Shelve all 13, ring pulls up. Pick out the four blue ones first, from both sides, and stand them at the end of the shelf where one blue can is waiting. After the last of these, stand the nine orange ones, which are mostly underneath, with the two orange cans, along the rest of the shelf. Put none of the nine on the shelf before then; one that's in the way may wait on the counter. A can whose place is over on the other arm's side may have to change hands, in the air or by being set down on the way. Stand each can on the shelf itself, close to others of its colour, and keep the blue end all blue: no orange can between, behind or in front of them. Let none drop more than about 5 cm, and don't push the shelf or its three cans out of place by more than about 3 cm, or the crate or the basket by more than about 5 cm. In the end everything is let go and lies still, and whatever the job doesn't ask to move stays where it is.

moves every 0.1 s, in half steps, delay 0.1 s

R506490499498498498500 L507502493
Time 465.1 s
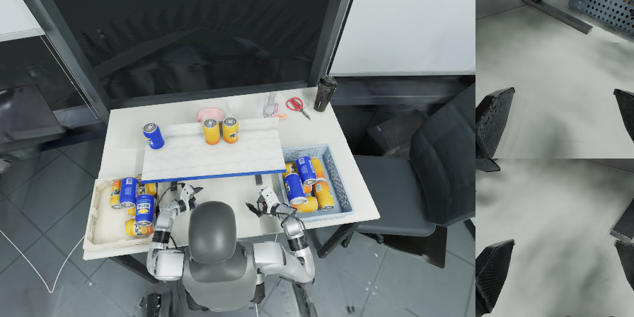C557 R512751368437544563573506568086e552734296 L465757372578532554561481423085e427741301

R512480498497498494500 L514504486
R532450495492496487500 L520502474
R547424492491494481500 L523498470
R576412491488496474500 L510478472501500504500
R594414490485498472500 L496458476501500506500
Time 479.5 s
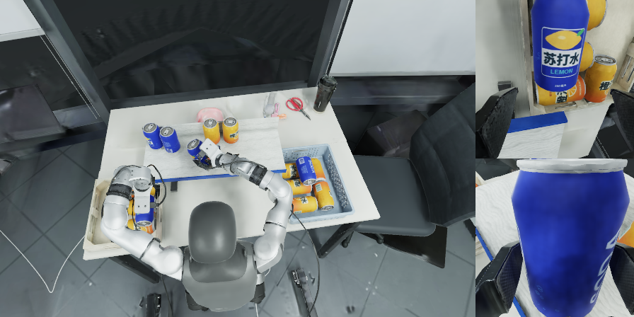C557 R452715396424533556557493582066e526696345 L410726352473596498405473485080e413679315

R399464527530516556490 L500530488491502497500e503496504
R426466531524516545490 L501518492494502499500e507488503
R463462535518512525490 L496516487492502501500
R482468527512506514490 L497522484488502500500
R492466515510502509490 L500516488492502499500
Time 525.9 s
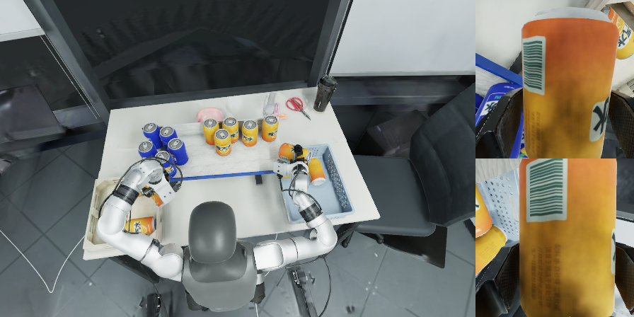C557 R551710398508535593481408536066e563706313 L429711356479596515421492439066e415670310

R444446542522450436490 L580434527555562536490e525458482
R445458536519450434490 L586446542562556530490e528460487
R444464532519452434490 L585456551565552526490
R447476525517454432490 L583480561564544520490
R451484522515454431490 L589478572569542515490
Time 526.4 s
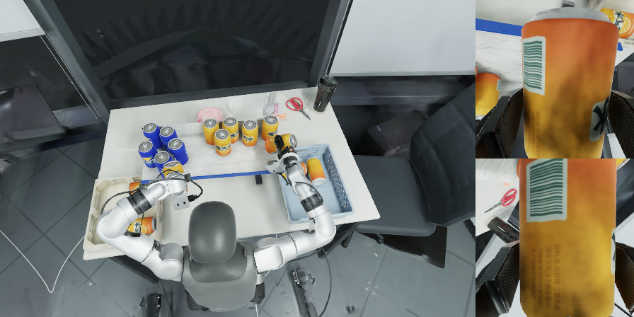C557 R536704405484526595430429507066e561701319 L446702364476575562404492472066e420664310

R454498518511456429490 L591490584570536507490
R458506515506458428490 L588496589569532501490
R463516510500464425490 L585508595566528493490
R467518510495468424490 L582512600563526489490
R476518516491476433490 L573514597553520489490
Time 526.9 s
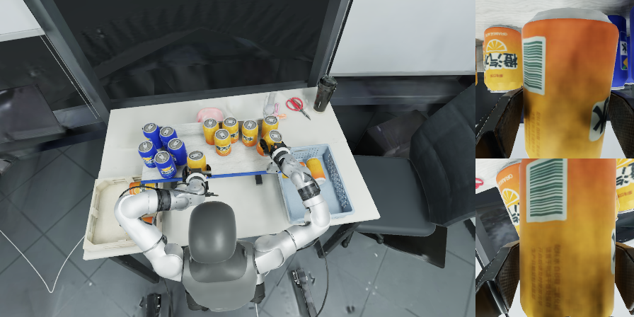C557 R524708407469539587405477477066e557697326 L463709382492544589400495493066e429667323

R484518525488484441490 L561508595545514488490
R495514533492494465490 L540494572531508491490e532548543
R502508536500502486490 L525484553521504492490e516532524
R507494527504504499490 L517472528515502493490
R501478518509504505490 L518472513512504496490
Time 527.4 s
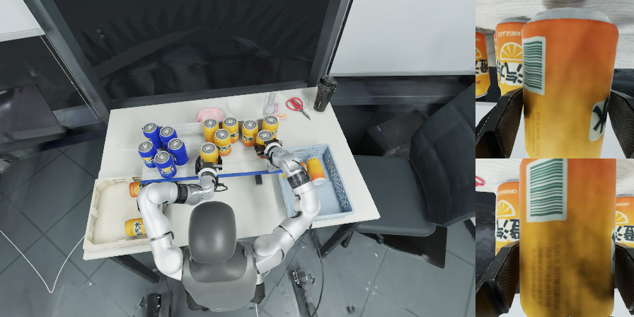C557 R522715411476555580405502470066e551694333 L470715396496530595400498497066e436677334

R496468513511502506490 L517474505510504496490
R494466511511500506490 L515476504508504497490
R494466511509500507490 L515476504507504495490
R494468511509500507490 L512476502507504495490
R497472509509502507490 L511480502508502497490
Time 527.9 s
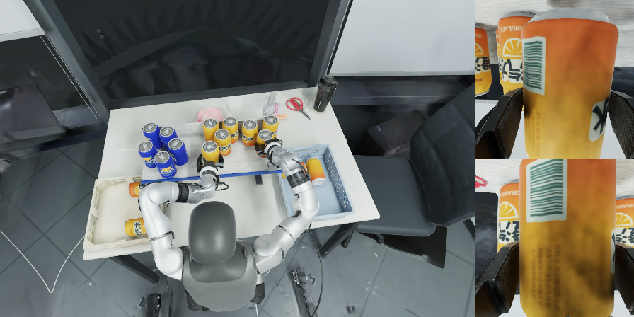C557 R522714412476554581404501471066e550694334 L471714396498529596400499498066e437677335

R497480505507500505490 L507484503506502497490
R496486503 L504492501
L500496500
L500498500
hold
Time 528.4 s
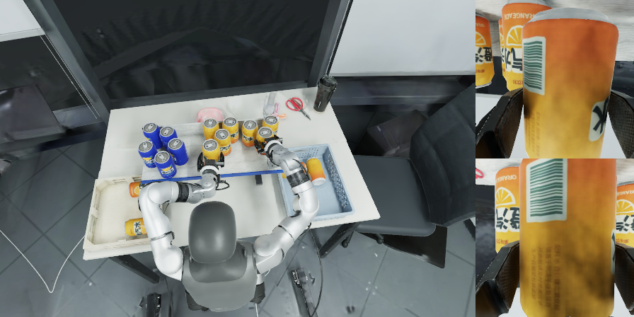C557 R522712413475551582404500471066e550694334 L471712396499527596400500499066e437677335

hold
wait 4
R498516511 L499520508
R497534519 L497538519498500498490
R494540523 L498544525
R495544519 L498536525
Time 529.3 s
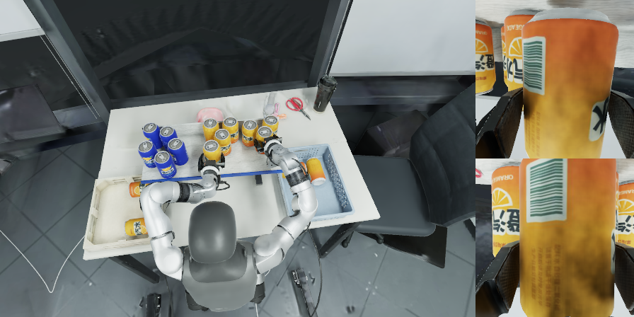C557 R521714415474550583404499470066e549695335 L471717398499529596400501499066e437679336

R496530511500500498515 L502518514502500500515
R499518504500500500515 L499506508502500500515
R500512500500500498513 L496504503500498502513
R501520496493500497500 L498514498
R501522496493500497500 L498516498
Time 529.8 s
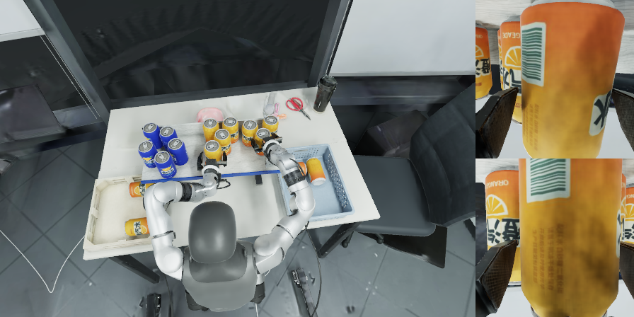C557 R520715417474547584404499471080e548697336 L472717401500526597400503499079e438682337

R501522496493500497500 L497516496
R499520496493500497500 L496514499
R503512483495500497500 L495512485
R510502472 L497508472
R513482457 L500500451
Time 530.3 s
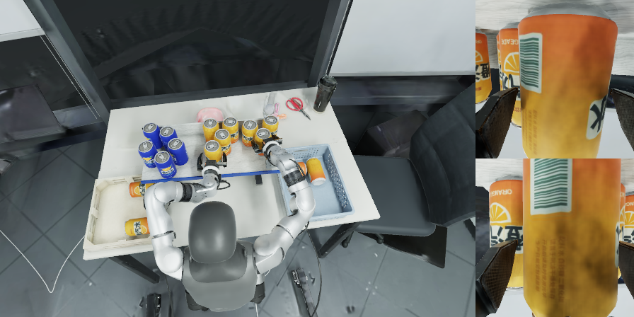C557 R522717415476550583404501472080e550696334 L472719399499527596400501498080e438681337

R514466449 L502490439
R507448444507492517500 L486488415496496499500
R499434445513486530500 L471490397490492500500
R478414465524478545500 L435504401477476496500
R463400482531476554500 L408518412467462495500
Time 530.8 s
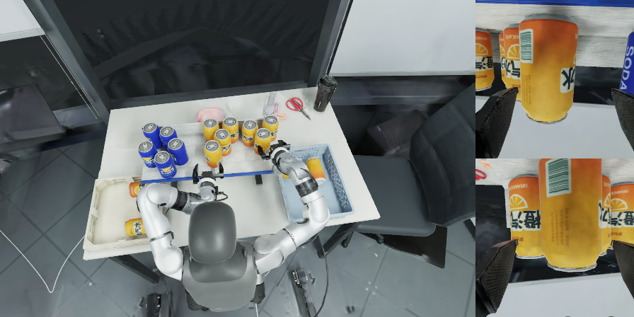C557 R525708404466542584406491466080e557695326 L466716382493531595400501492080e433677333

R459390495534476559500 L391530427458450493500
R465382496537478563500 L391536433454446491500
R473372496540476568500 L398540438451446488500
R481370493541478574500 L405542439449446486500
R496368488541480578500 L413544440448446482500
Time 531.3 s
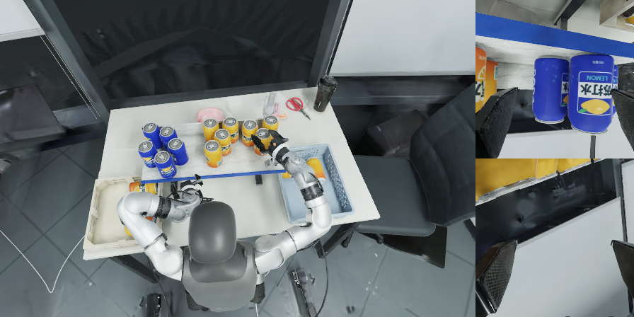C557 R516686403440500580426463445080e559698324 L442721369461559571412501452080e422674324

R507368483541480578500 L419544440450446480500
R527376477540482581500 L423544442449446474500e471496460
R540384473540484581500 L430542443450444470500e475498462
R557398466538488583500 L434546444448444466500
R569406462538490583500 L437550448449442462500
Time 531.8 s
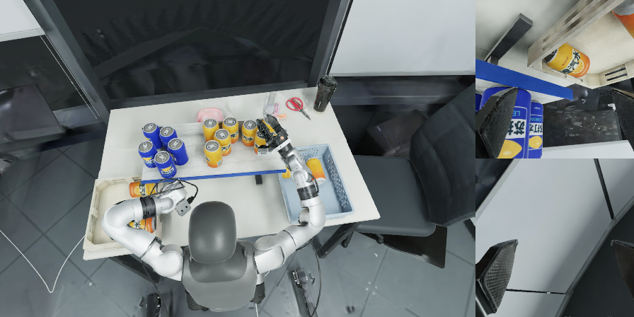C557 R519662399447445564462448424080e556706327 L425728357455585527440494420080e414675315

R582424458536492583500 L444542455455444459500
R589436453534490584500 L446538458458444456500
R599456451532494582500e479538508 L449534464464446453500
R606468452532494582500 L450532468468446453500
R608490456528496583500 L451528472476448451500
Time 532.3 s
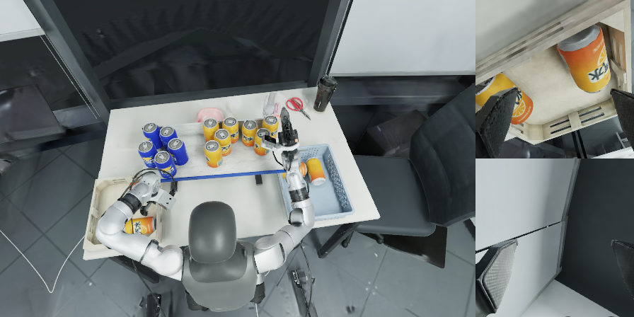C557 R537650390490411544498456410080e550716330 L411737349481597486475482405080e410680311

R610506457526496583500 L451526474482448450500
R611524459524498583500 L451526474488450453500
R609536462522500582500 L449524474492450455500
R602554469520500582500 L458522479500456462500
R597564472517500580500 L465518486505460469500
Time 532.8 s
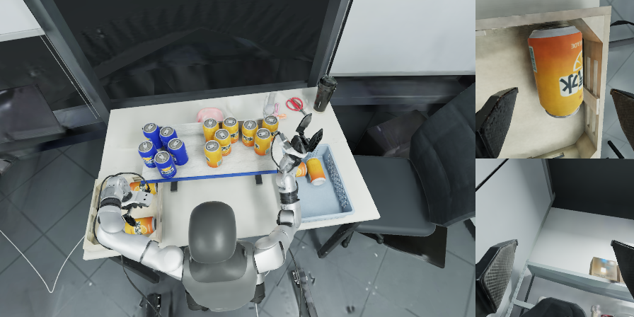C557 R562656383547416528520479404080e541723333 L399744341519595474505473404080e408687312

R587576477515498581500 L484516499507476481500
R580584481513498579500 L492518503506486489500
R567592489511496579500 L501512506505496493500
R560598494511496577500 L503506504
R547604500509494578500 L503502504
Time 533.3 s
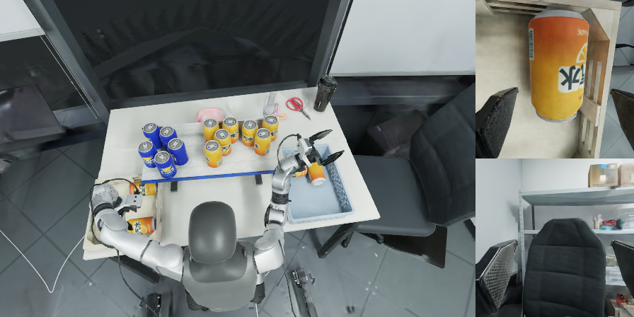C557 R580676379588459522526504403080e530725336 L397747341529593479513475404080e408692313

R537608506507492576500
R522612511505490576500
R511610516505488576500
R495610521503484577500
R488606522503482577500
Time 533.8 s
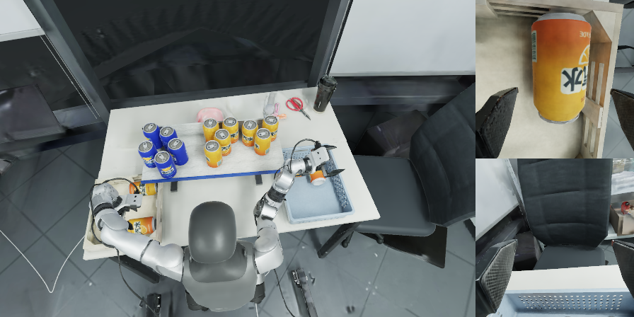C557 R588703380595517524520523405080e522721340 L397747341530593480513475404080e408692314

R472604527503478577500
R464598530504476574500
R449592535506472574500
R443584536506470572500
R437570533510468571500
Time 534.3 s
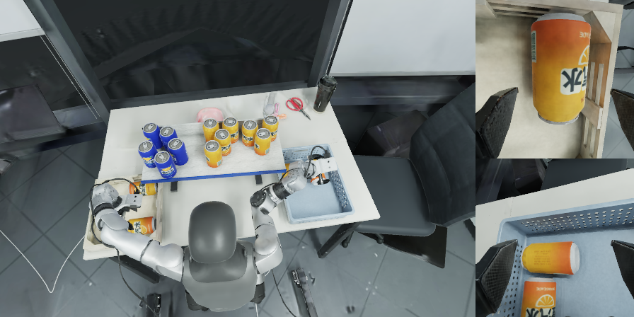C557 R580727384564567538514538409080e520713344 L397747341531593480513475404080e408692314

R431564534512464569500
R423554535515462568500
R419546536517460566500
R423534535520462558500
R429528536522464549500
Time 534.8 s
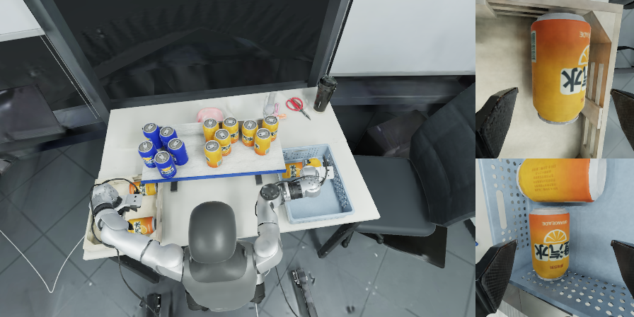C557 R565742389509584554508553416080e526706345 L397747341531593480513475404080e408692314

R453518534517476528500
R477516532510486509500
R497504521503494495500
R506494513503498493500
R510486509505498491500
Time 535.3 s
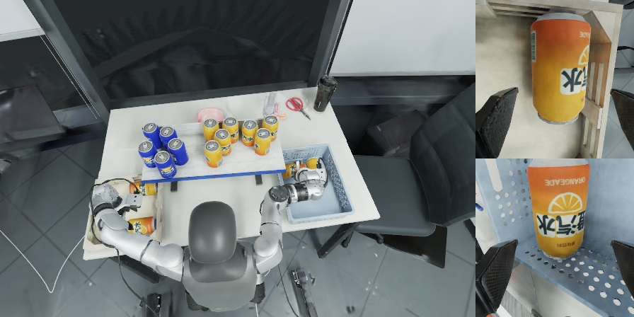C557 R557747393490580559507560420080e530707344 L397747341531593480513475404080e408692314

R511486506505500491500
R511486506503498491500
R511488504502498489500
R509490505501498492500
R507494503
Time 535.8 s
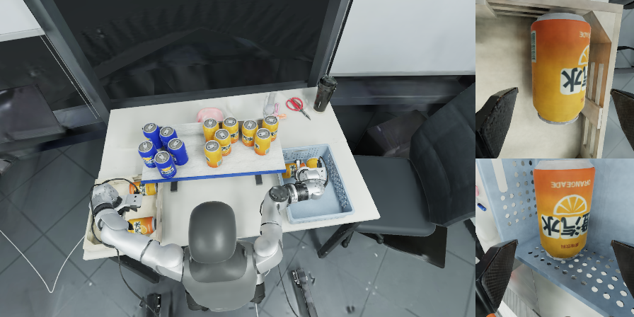C557 R558746394492579560509561421080e530707344 L397747341531593480513475404080e408692314

R502496502
hold
hold
hold
R506506509504500497500 L508512499498500500500
R509512519505500495500 L516524499496500501500
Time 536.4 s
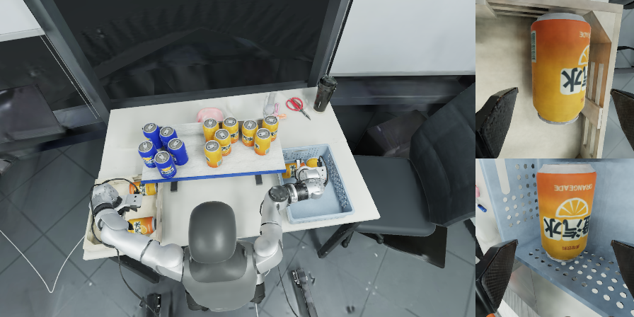C557 R559746394493579560510561421080e531708344 L397747341531593480513475404080e408693314

R505538530 L532548495486498498500
R500558535500500498500 L539562491475498498500
R494560536 L522562486477498498500
R490546536 L498552486488496498500
R489534532 L480532489
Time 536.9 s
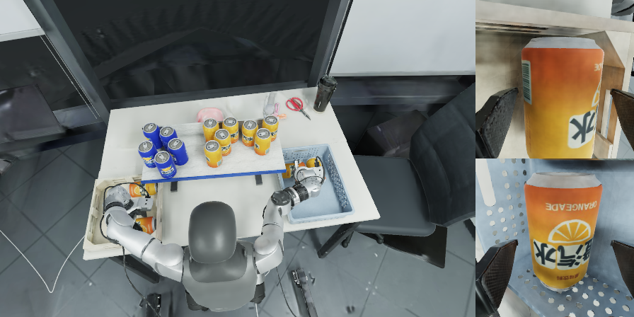C557 R559756401494579561512561421080e534713342 L403760338532588466513461409080e409697318

R492528526 L484516499
R493520517 L490502504504500501491
R494516511 L494500503504500501491
R499512506 L498498500502500500463
R503510504 L498498500502500500467
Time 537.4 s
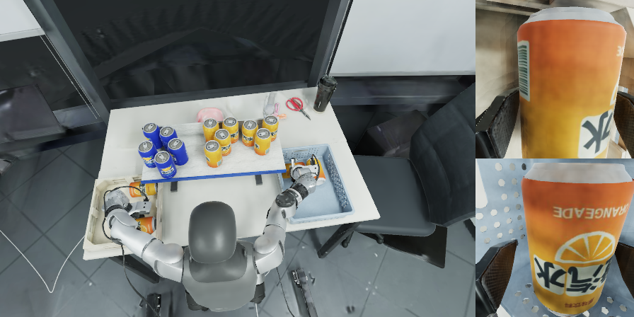C557 R557760405494579561512561422080e538713340 L401762337533589468514462408066e410702319

R500506502498502500490 L498498500500500500474
R500504500498502502490 L498498500500498500474
R502502498498502502494 L498498500500498500474
hold
hold
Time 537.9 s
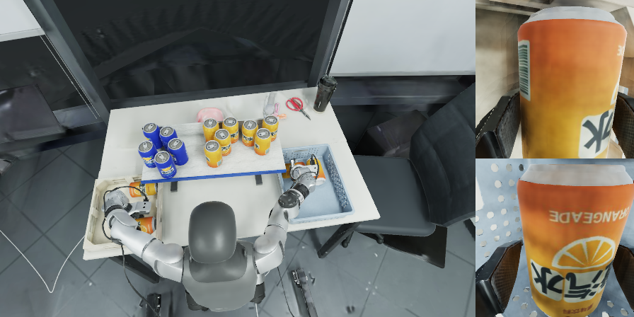C557 R557761405494580560512561421071e540713339 L401762337533589468514462408066e410702318

hold
R500500500500502500469 L498486500
R500500500500502500469 L498472502
R500498502502502500474 L501452504500502502490
R498500500500500500474 L502444500
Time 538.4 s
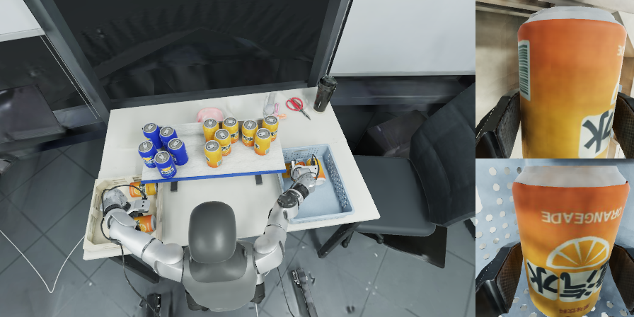C557 R557761405495580560510560421066e539713340 L401757339533590470515464408066e409698318

R500494500502500500474 L506444499497506507490
R500488500 L511450502495506507490
R504476497 L513454506496508511490
R503466495 L516456510498508512490
R505444495 L525446516501512516490
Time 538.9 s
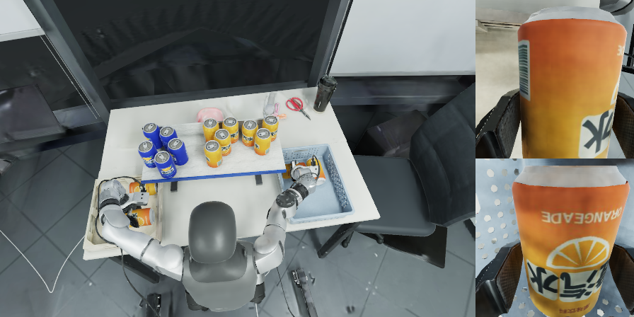C557 R558759404495581559510559420066e536712341 L402745341527592471514466407066e409688315

R511428490 L535440525501516520490
R514426488495502483490 L555428537507528527490
R514434486487504468490 L568424543512534535490
R519438479475506447490 L583426549520546537490
R536430470473510436490 L587432550526554536490
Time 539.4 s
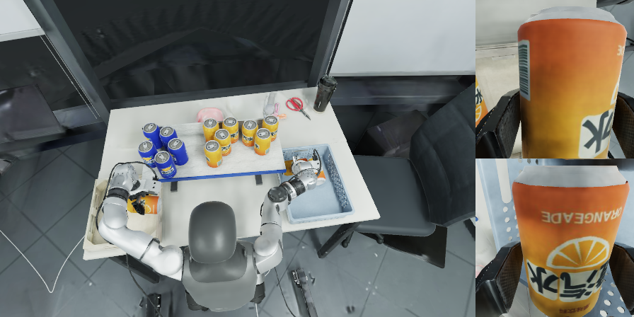C557 R558748401506585552517551416066e528708344 L414728350505597477501477403066e413677314

R548414460466516420490 L587442548532560533490
R555402452465518413490 L587446546536564531490
R558390448464520405490 L584452543539566528490
R562382445465522402490 L584452543541570528490
R562378445467522400490 L580456539545570527490e535456488
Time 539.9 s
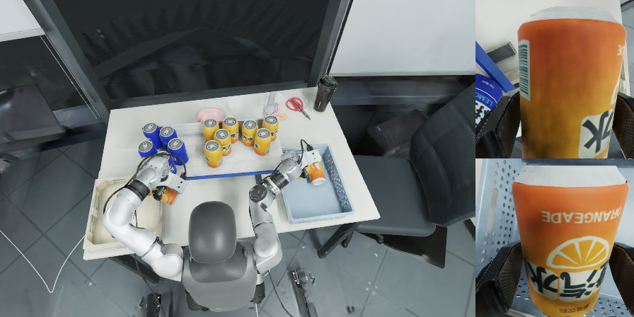C557 R567733390559577525527510404066e517708345 L432717358480598503461495408066e420667315

R560378443467522398490 L575458538547572527490e532460485
R552372447469522398490 L569464535549572526490
R546368450470520395490 L562470534549570528490
R535364456472518395490 L563468536553572528490
R530362461472518395490 L563464538557572525490
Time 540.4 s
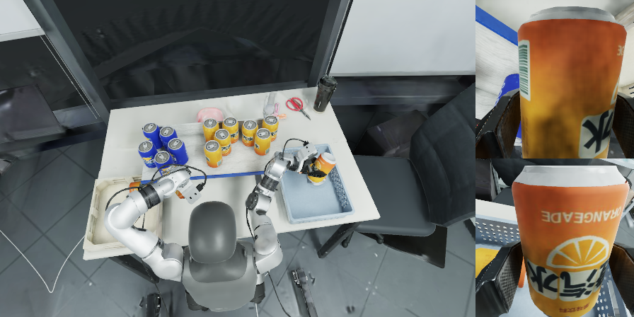C557 R580714379597523500508468406066e518717342 L446711365477586546421511440066e423662312

R517358467474516393490 L557468539559570523490
R508362472474514393490 L553468538561568522490e477518498
R491370481472512393490 L545474537558562521490e474526502
R480374487472510393490 L545472537558560519490
R465386500470508393490e581512462 L543470539559558514490
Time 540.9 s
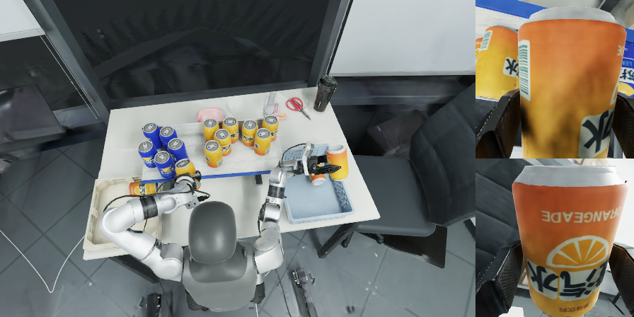C557 R585691373587451494468453418066e530725336 L454708372495560580402512485066e419666311

R457398507468506394490e584502460 L535478537555554513490
R442416518466502396490 L529486540553552512490
R434434527463498399490 L526488544555550511490e472552517
R424452531463498401490 L514500560542538507490e485550531
R423466535461496401490 L507500576533526505490
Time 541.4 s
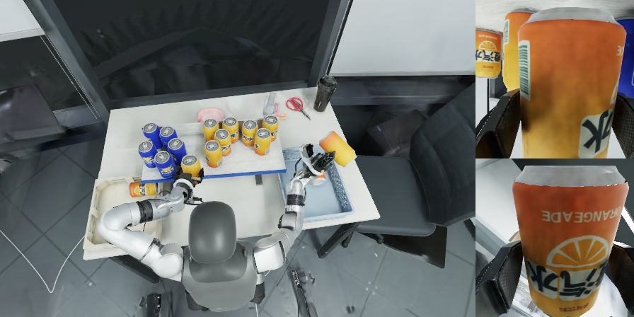C557 R576675378530406516436468431066e546724328 L454713381518537591402504518066e415673314

R418492542458494406490 L513484569527518502490
R416508544454494406490 L514480550520512499490
R415534547451492411490 L518474525516510497490
R416548544451492413490 L520472513512508496490
R417568540448490417490 L523472504512508496490
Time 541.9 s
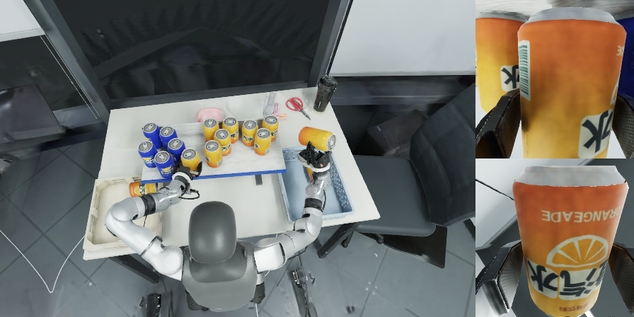C557 R558679389464421550426492434066e556716323 L453715390521531593403500522066e415678319

R421580536446488420490 L525474502510510496490e498506500
R423592527443486426490 L522474500510508496490e496506499
R424602521442486431490 L522472500510510498490
R427600510447486440490 L520476501508508499490
R428600506451486447490 L512488500504504499490
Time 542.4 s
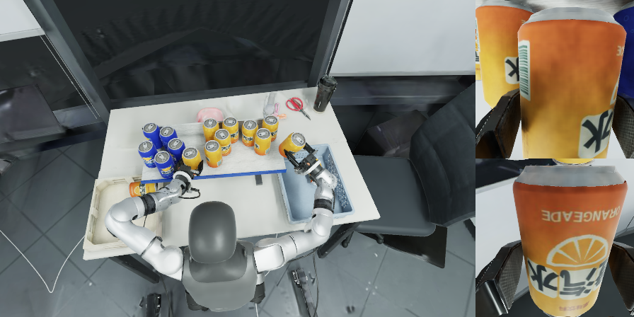C557 R542703395428483568431499427066e560709320 L455713390525528593403500525066e415679319

R439564512473490470490 L506492499
R451528520492494487490 L504496499
R474496516506500499490
R491480510511500502490
R503472504512502502490
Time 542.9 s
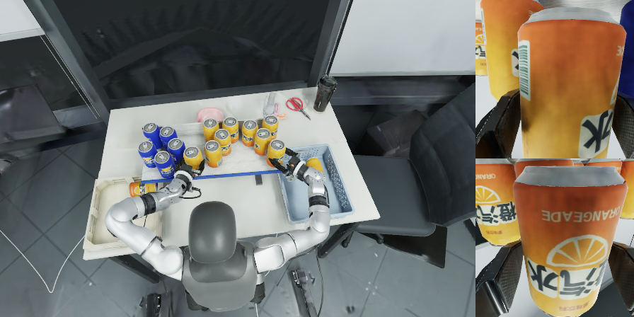C557 R532716398424505565435496424066e560708321 L457712390526526593404500527066e415678319

R502468502512500502490
R502464502513500504490
R500466500513500504490
R502468502511500504490
R500476500509500503490
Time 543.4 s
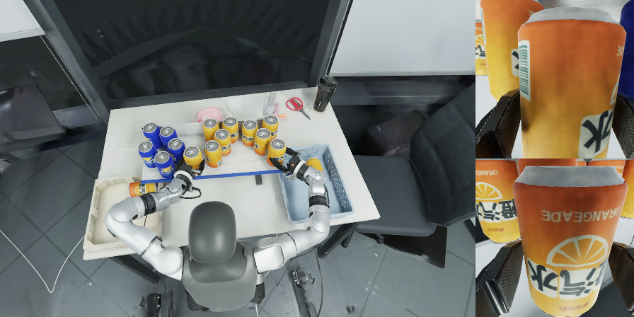C557 R532713398424502565435499424066e560708321 L456712390526527593404500526066e415678319

R502488502
R502494500
hold
hold
hold
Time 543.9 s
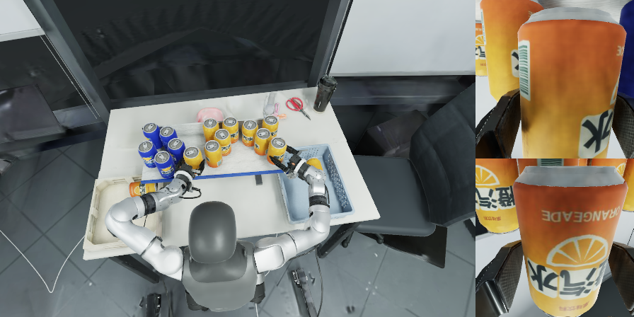C557 R532712398424500565435500424066e560708321 L456712390526527593404500526066e415679319

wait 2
R502518498 L501516506500508500490
R505534495497500496490 L506534513500516500490
R500542498 L507538519502516500490
R494542499 L506530523504510499490
R490532500498498498515 L503512516504504499514
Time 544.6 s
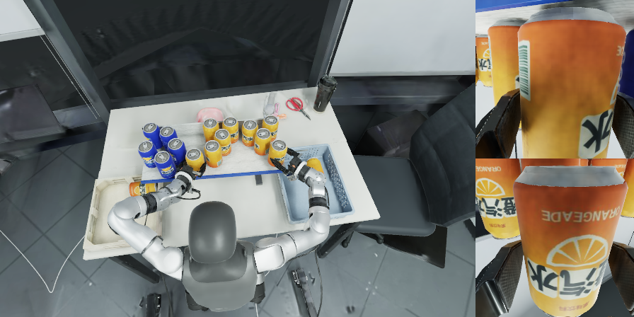C557 R533716397424501566434500424066e559709321 L458719392533528590406501534066e415681322

R496518499498500498515 L500500510504500499508
R498510500498500498513 L496500503500500500506
R496516499494500499500 L496510499
R498518500494500499500 L496512499
R498518498494498499500 L496512499
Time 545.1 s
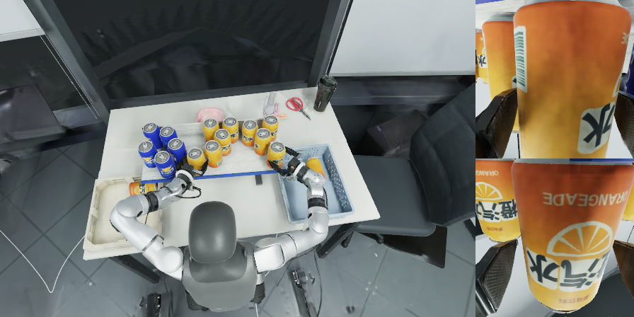C557 R532716397424500565435502424080e559710321 L458718394534524591406501535074e416682323

R500518498494500499500 L496510499
R510510488494498499500 L492508489
R521502478 L490504479
R550484457 L488494465
R570468444501502504500e525460455 L489488457
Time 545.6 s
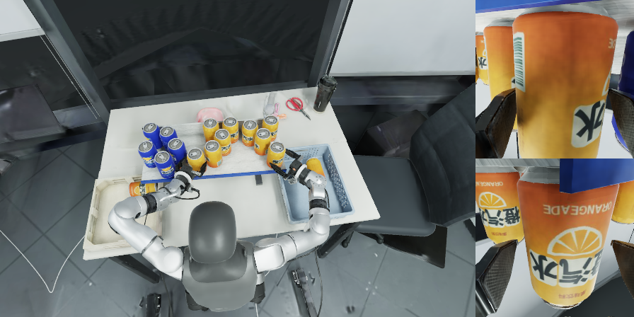C557 R536718394424504565435499424080e561709318 L456718391534526591406501534074e414682320

R566456444503510530500e526466447 L495480446497498496500
R551456451503516556500 L502476441497496494500
R531464464501522577500 L520468436496494487500
R527448477503528581500 L537466433495492481500
R525448490500532583500 L552466435493486469500
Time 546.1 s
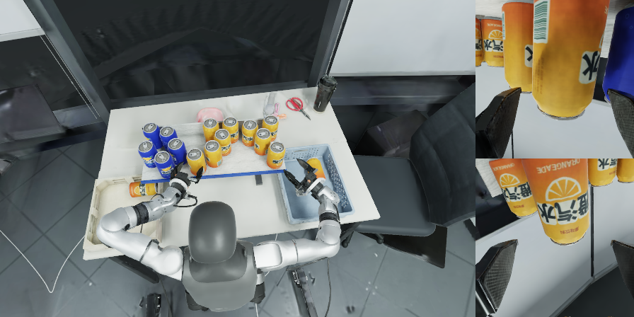C557 R547713383436480575431471434080e565705307 L456710380530523593405507529074e411681313

R530454495495532582500 L558464436491480459500e513504530
R535460502491534581500 L542478446490476451500e516516546
R539466506487534579500 L523488456489474447500
R546474511483534578500 L506490473495480458500
R549480512480534576500 L497488482499486470500
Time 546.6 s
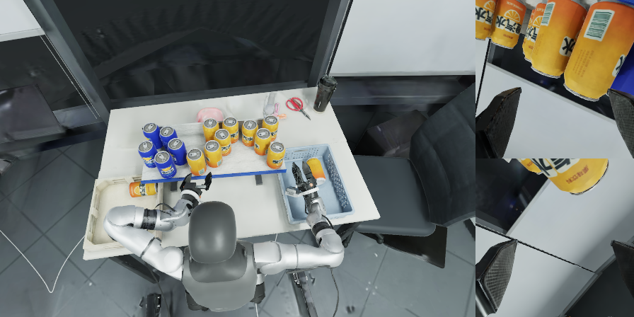C557 R554708383477462589447428455080e566704301 L464709370520525595408538509074e412686318

R554488517476534575500 L492482489505492479500
R556494519474534575500 L494482489506496485500
R559506523470534576500 L492482489506496485500
R561518524468534574500 L488482490506494485500
R559528527465534573500 L478482491507492483500
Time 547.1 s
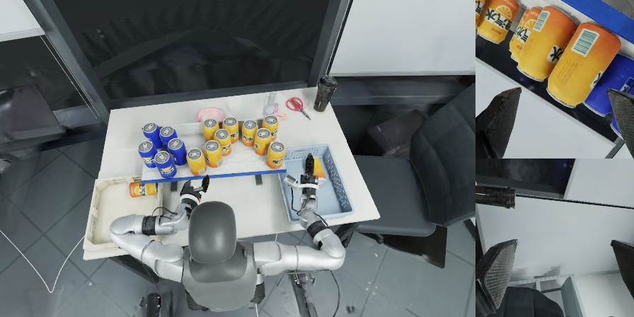C557 R566708388518481597489402483080e566704301 L461712368516528595414551500074e409705315

R559540525463536571500 L466486493507490483500
R554556521461536567500 L446498493502484477500
R554572517458538566500 L430510491500480474500
R544594511454540562500 L413526490495478468500
R537602504453542561500 L403532492494478466500
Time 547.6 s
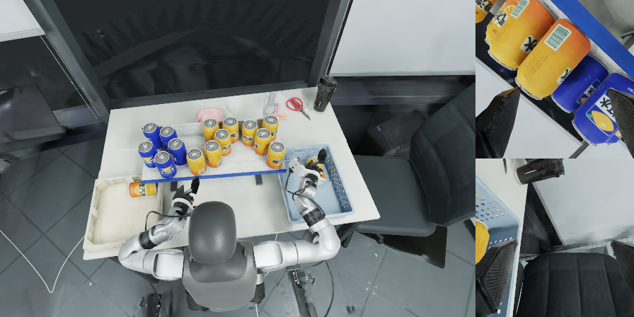C557 R574716395540521589539408504080e563708311 L449717366509529595426566486074e409722300

R525616492453546559500 L394538495491478461500
R517624483453548557500 L388540496491476459500
R508620474459546547500 L378544498491474457500
R505610469464542538500 L376548498489474457500
R507578479475528522500 L376554498485472458500
